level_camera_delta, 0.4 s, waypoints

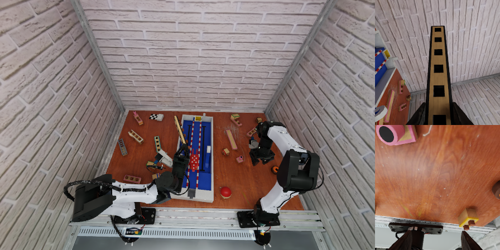R 398 776 359, 4 96 -28, 98 1 18, 55. L -11 611 360, 20 -14 97, 9 -98 -17, 31. Camera 890, 1 78 63, 100 -1 0

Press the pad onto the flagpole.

R605514377504524499501 L500500500500500500469
